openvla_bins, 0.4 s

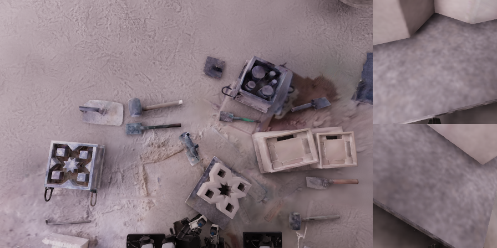R 168 570 1309, 29 -55 78, 95 6 -32, 0. L 66 495 1306, 55 -45 70, 66 75 -4, 0. Camera 1377, 6 -12 -99

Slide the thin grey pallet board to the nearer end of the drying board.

113 144 133 116 112 131 0 113 139 143 121 112 137 0
